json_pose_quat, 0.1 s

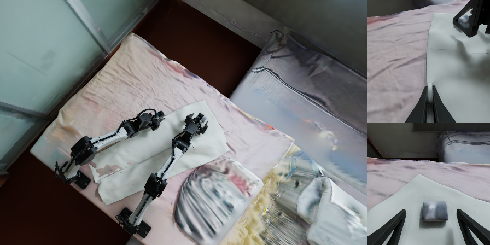R 727 -189 40, 86 5 -51, 6 -100 0, 94. L 592 6 27, 70 -33 -64, -42 -91 0, 9. Camera 491 -248 1194, 13 11 -99, 58 -81 -1
{"right": {"position": [0.727, -0.189, 0.040], "rotation": [0.014, -0.868, -0.025, -0.496], "gripper": 0.094}, "left": {"position": [0.592, 0.006, 0.027], "rotation": [0.094, 0.883, -0.194, 0.416], "gripper": 0.009}}

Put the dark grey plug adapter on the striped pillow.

{"right": {"position": [0.731, -0.194, 0.026], "rotation": [0.012, -0.869, -0.023, -0.495], "gripper": 0.093}, "left": {"position": [0.592, 0.006, 0.026], "gripper": 0.000}}
